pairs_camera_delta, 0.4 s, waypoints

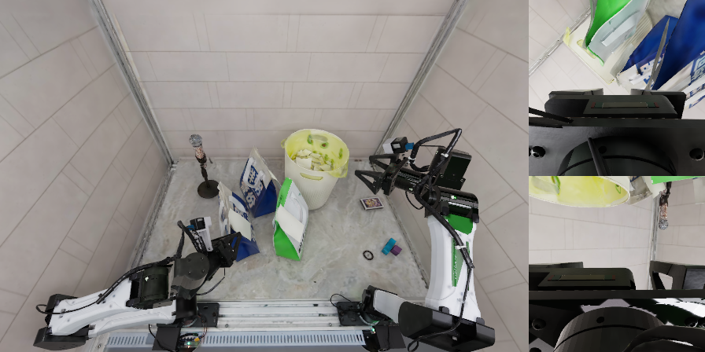R 299 -29 639, -68 -36 64, -71 56 -44, 77. L -89 180 642, 52 -42 74, -69 30 66, 31. Camera 899, 1 -66 -76

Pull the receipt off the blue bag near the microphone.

R: position x=-135 y=+4 z=-58 rotation rx=-4.3 ry=-19.1 rz=-25.2 grip=-1 | L: position x=+1 y=+28 z=+42 rotation rx=-2.3 ry=-6.7 rz=+3.3 grip=-1
